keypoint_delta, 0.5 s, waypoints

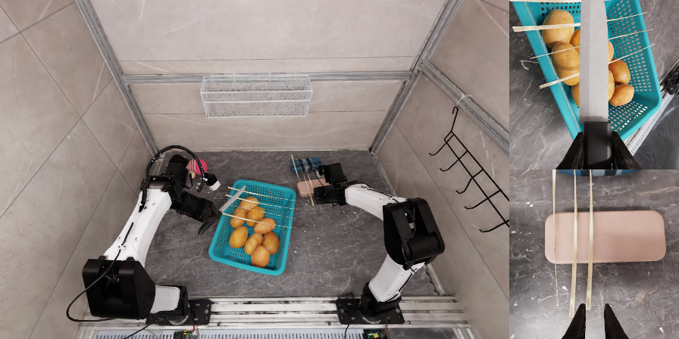R 270 808 546, -7 86 51, 99 -1 15, 18. L -140 678 382, 59 80 11, 72 -46 -52, 24. Camera 883, -1 76 65, 100 1 0

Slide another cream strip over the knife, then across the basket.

R492543506500495512509495509 L500500500483511512517489488
